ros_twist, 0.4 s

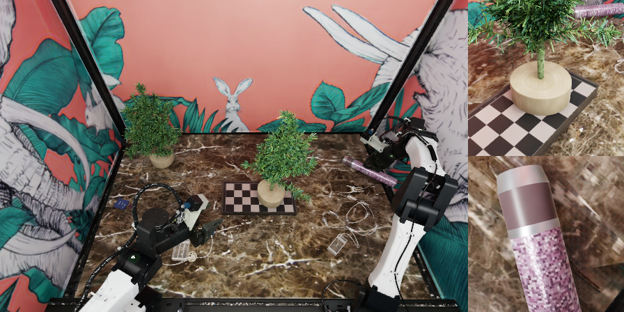R 509 -480 96, 42 15 -89, 62 -77 17, 72. L 221 120 212, 60 -76 -25, -78 -62 1, 61. Camera -116 55 880, 64 0 -77, 0 -100 0

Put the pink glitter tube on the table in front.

right_twist: {linear: {x: 0.011, y: -0.012, z: -0.073}, angular: {x: -0.01, y: 0.01, z: -0.02}}
right_gripper: {position: 0.071}
left_twist: {linear: {x: 0.000, y: 0.000, z: 0.000}, angular: {x: 0.00, y: 0.00, z: 0.00}}
left_gripper: {position: 0.060}
